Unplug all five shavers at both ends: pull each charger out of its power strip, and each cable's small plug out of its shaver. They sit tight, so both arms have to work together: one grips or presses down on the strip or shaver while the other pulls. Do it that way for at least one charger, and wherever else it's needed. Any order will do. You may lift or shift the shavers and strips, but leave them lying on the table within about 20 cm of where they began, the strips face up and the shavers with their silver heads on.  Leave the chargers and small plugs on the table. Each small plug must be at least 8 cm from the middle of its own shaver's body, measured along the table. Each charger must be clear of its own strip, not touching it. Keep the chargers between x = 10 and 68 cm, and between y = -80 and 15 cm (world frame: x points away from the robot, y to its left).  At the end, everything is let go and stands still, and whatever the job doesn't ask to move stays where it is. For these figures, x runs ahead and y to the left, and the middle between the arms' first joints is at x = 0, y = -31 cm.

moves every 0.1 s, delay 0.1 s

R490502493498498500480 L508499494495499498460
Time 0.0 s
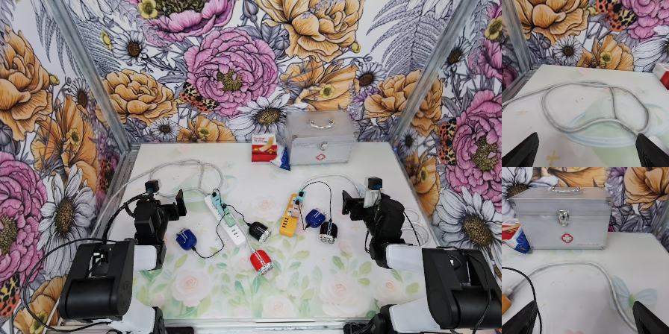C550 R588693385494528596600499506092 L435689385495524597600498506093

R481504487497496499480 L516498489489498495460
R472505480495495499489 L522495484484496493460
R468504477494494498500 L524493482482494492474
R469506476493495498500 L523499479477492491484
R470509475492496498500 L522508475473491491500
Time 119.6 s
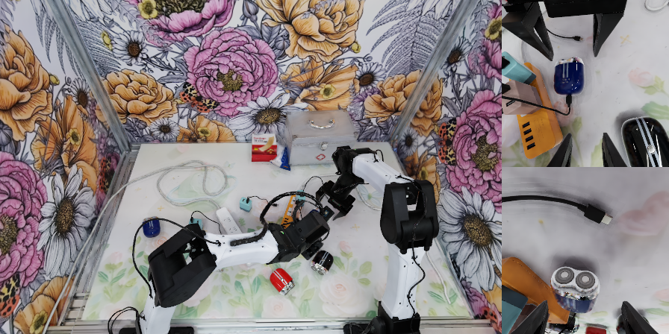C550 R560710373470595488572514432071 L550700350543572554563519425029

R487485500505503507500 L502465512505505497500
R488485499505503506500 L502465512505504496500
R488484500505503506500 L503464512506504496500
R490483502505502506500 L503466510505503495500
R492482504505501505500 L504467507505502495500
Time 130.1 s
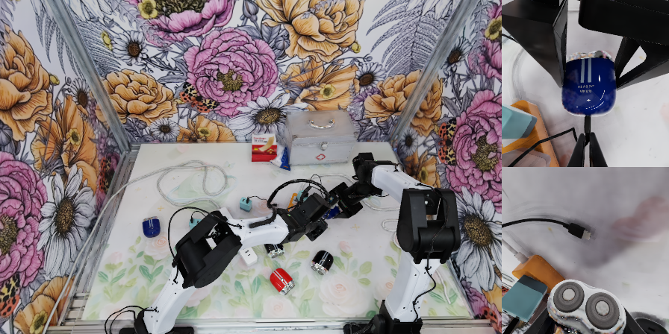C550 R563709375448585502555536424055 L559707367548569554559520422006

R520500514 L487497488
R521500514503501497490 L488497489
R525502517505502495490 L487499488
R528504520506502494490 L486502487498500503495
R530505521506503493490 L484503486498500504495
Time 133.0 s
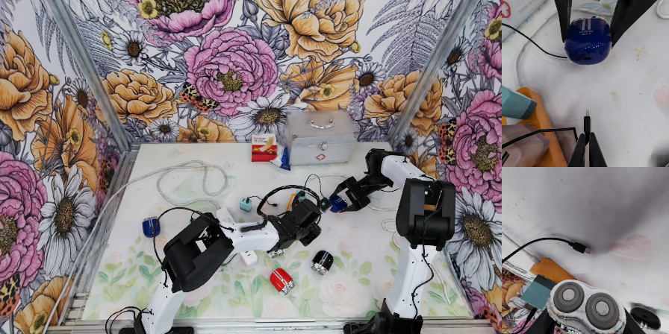C550 R570707381439580499550537422055 L554707363550568554559519421005

R523513517507500487490 L492496494
R521512515507500489490 L495496496
R517509512505500490490 L499497499
R513506508504500493490
R510504504502501495490
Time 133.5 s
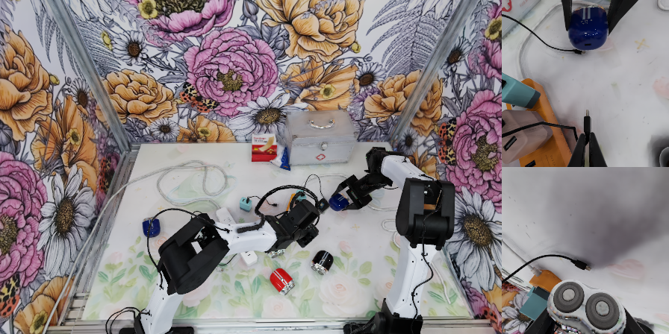C550 R574710384446584503555537425055 L552706361548569553559519421005

R507502502501501497490
R504501500 L501499500
hold
R499499498
R498499498 L501498501
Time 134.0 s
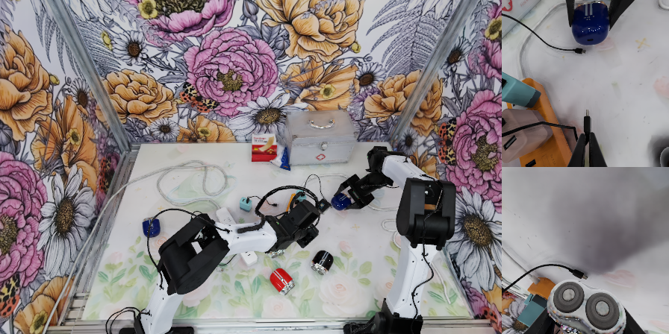C550 R576711385449586504555536425055 L552706361548569554559520422005

R498499498 L502498501
R498499498 L502498501
R498499498 L502498501
R498499498 L501498501
R498499498 L501498501
R499499498 L501498501
R499499498 L501499500
R498499498
R499499498
R499499498
R499499498
R509500487497498495490 L503504505501501506496
R519501478496495490490 L505508510503501511496
R523501476496495488490 L506510511503501513496
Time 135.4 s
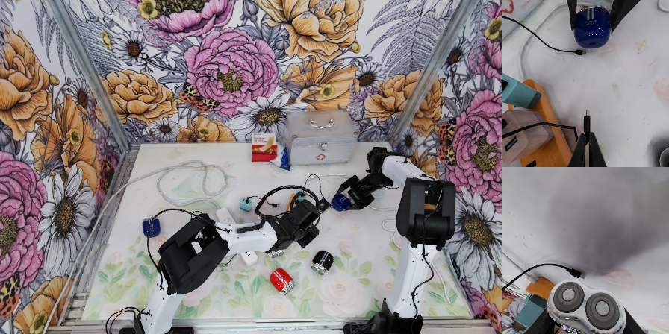C550 R577712381451587499557531424055 L554703363548568555558522422005

R527499477497493485490 L504522511503502518496
R526497480498492484490 L497534509502502522496
R524498482498492484490 L494537508502501523496
R521499484499493486490 L492533506501501520496
R516503490500494490490 L492531503500501516496
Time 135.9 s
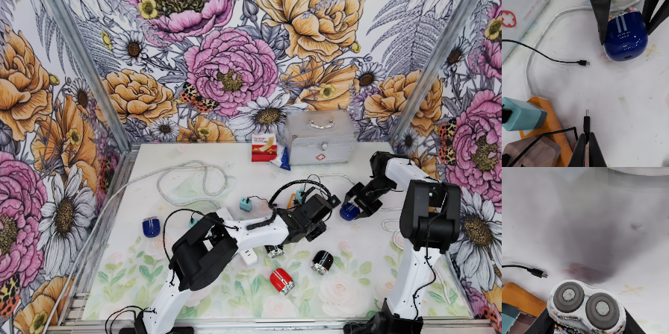C550 R584714374464593493565520427055 L556706366539572558553533422005

R511504495501496493490 L493531501500501512496
R509506499501497495490 L493532500499501509496
R508504501502497496490 L494530500499501508496
R507505503503497496490 L495530499499501507496
R507507503503498496490 L495533499499500507496
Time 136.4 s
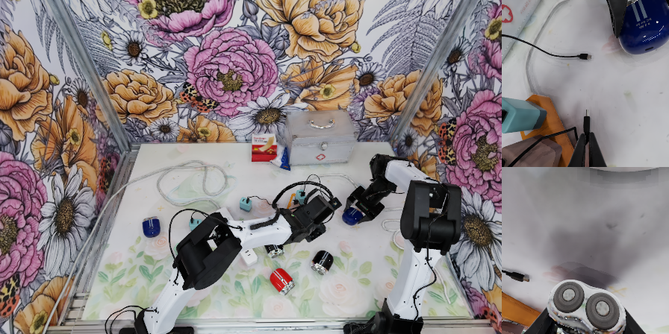C550 R585715372466594491567518428055 L555708367537573558552536422005

R507507503502498496490 L495534499498500507496
R507506504502498496490 L494535498498500507496
R507506504502498496490 L495534497498501507496
R506506503502498497517 L495532497498501507524
R506505502501498497517 L495531496497501507524
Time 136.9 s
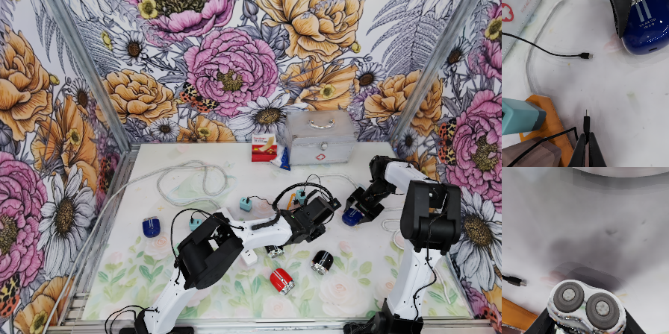C550 R585717372466594492567518428056 L555709367536572559553537423011

R506505502501498497515 L495531496497501507517
R506504503501498497500 L495528497497501506500
R506504502501498497500 L495527497497501506500
R506504502501498497500 L495524497498501506500
R505504502 L496515498499501504500
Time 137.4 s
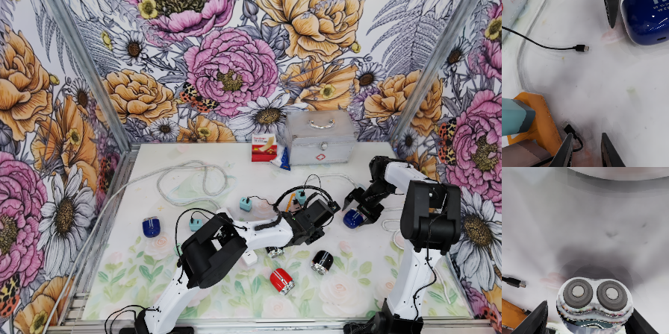C550 R585717372467594492568518429071 L555716367533575558551537422027

R503503501 L498505499
R502503500
R501502500
R500502499
hold
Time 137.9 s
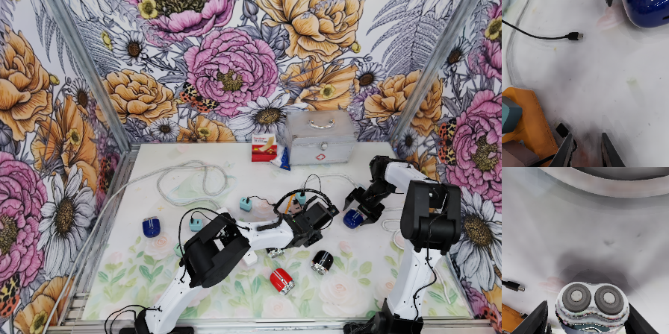C550 R586718373469595493569517429071 L554718366532576557549538422027

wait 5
R500491500 L498492497
R500483500 L496485493
R500471500 L492475488
R500460501 L489464484
R492455501502495499500 L488457486504500500500
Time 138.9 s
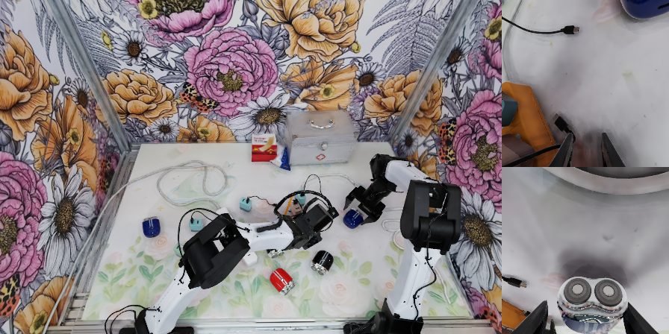C550 R586714373469595492569516429071 L552717363531577556547538421027

R483452500504489497500 L488457490507500501500
R472452499506484496500 L486468493508500504500
R463453500507481495500 L483480495508500507500
R469461499506484496500 L484486497507500507500
R470465499506485496500 L485487499507500506500
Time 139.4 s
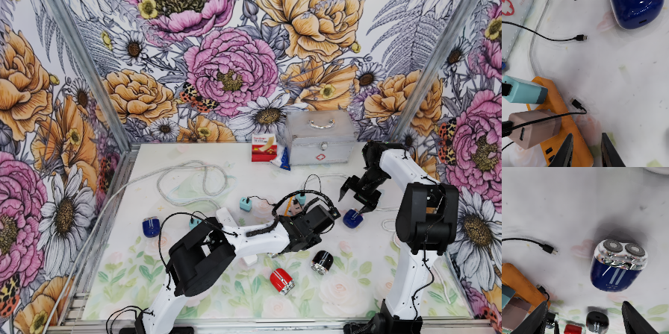C550 R576702375474596491581516444071 L548708360527574562544548424027

R469467499506485495500 L486485501508500505500
R468468501507486495500 L487483502508500504500
R462468501508485496484 L488483504508500504473
R460471499507485496484 L490483506509500503473
R462473499507486495492 L491484507509500503490
